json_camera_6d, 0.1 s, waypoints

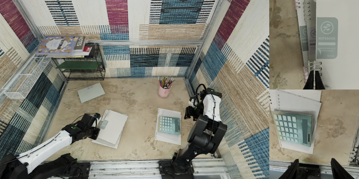R 355 186 827, -17 62 77, 98 19 6, 60. L -251 279 850, 17 29 94, 93 26 -25, 5. Camera 905, 0 -63 -78
{"right": {"position": [0.355, 0.186, 0.827], "rotation": [0.103, -0.766, 0.635, 0.981, 0.185, 0.064], "gripper": 0.060}, "left": {"position": [-0.251, 0.279, 0.850], "rotation": [0.317, -0.921, 0.227, 0.933, 0.259, -0.251], "gripper": 0.005}}

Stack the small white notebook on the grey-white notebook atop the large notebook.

{"right": {"position": [0.355, 0.186, 0.827], "rotation": [0.108, -0.766, 0.633, 0.980, 0.189, 0.062], "gripper": 0.060}, "left": {"position": [-0.259, 0.288, 0.856], "rotation": [0.300, -0.925, 0.235, 0.945, 0.254, -0.205], "gripper": 0.000}}
